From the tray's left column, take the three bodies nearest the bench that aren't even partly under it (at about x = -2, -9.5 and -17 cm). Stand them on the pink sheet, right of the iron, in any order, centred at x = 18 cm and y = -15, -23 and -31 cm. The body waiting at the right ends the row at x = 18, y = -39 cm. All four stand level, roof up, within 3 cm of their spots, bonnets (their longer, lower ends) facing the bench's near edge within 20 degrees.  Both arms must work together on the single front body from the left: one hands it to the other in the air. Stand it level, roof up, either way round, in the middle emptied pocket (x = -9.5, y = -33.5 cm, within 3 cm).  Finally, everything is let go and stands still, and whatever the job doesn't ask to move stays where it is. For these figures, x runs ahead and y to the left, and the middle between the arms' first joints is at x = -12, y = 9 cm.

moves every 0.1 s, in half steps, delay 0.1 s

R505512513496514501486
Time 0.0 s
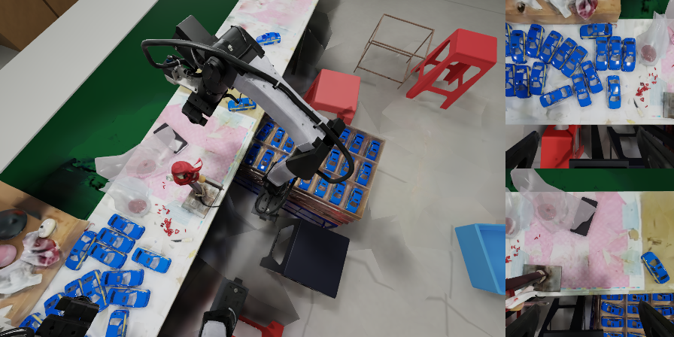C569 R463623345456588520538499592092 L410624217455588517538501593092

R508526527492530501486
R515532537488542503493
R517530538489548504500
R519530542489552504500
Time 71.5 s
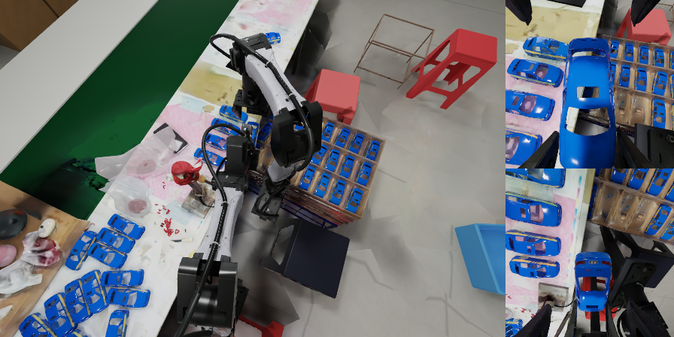C569 R499655355496599490598502481070 L495671337514566574598500481053

R506496498 L502506499
R504500499
hold
hold
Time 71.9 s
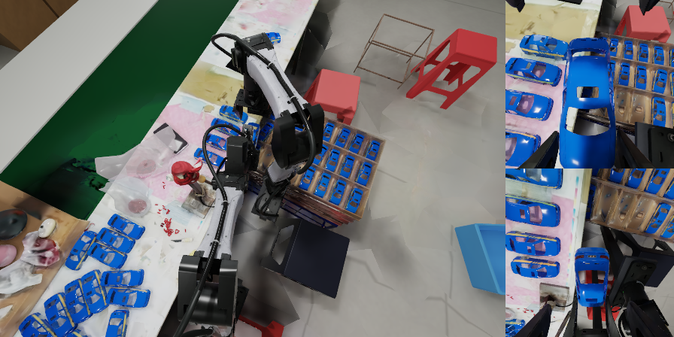C569 R500654355496599490598502479070 L495671337515566573598500480053

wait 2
R502520495
R502538488499500498500
R502532493
R497530499
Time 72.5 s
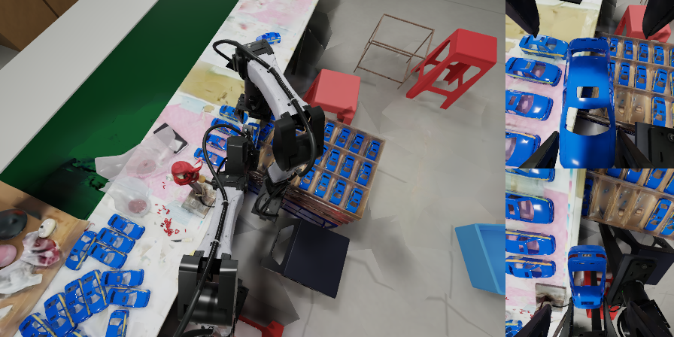C569 R501659352497599487598500478070 L495671337515566573598500480053

R497530503
R498532501
R496528501
R497518503502498499500
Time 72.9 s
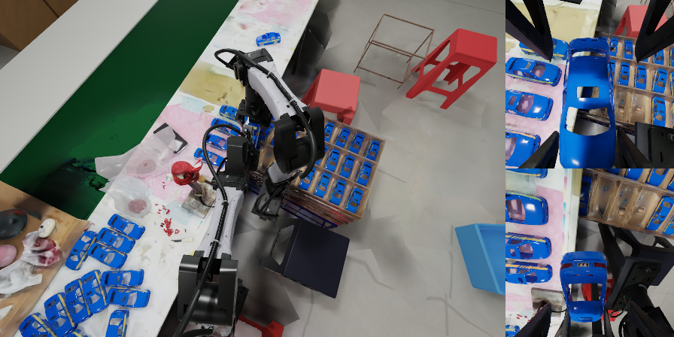C569 R501664351497599487597500478070 L495671337515566573598500480053

R495516504
R493516505
R495518504
R495518504
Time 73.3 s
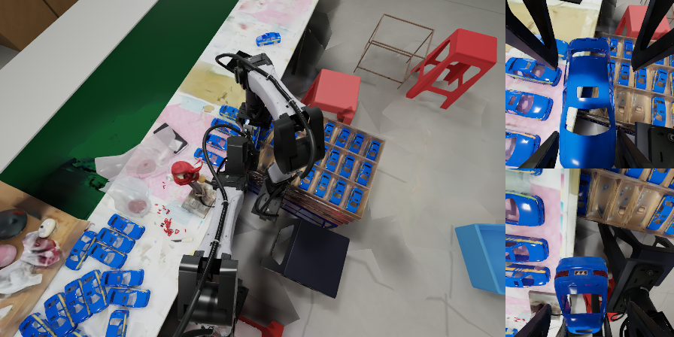C569 R501666351497599487597500477070 L495671337515566573598500480053

R493516505
R493510505
R494504507
R494502507
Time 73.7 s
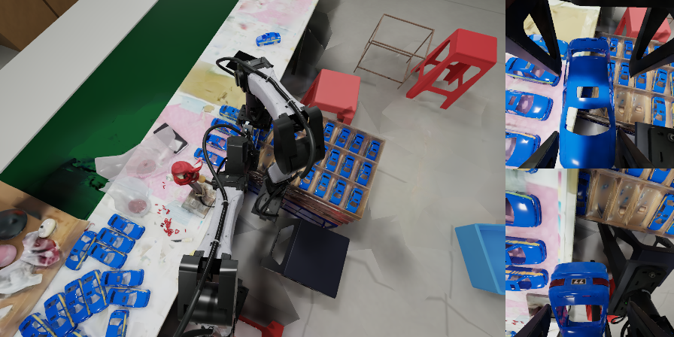C569 R501668350497599487597499477070 L495671337515566573598500480053

R492502507
R494502507
R494500507
R495500504502498499474
R497500503502498499474
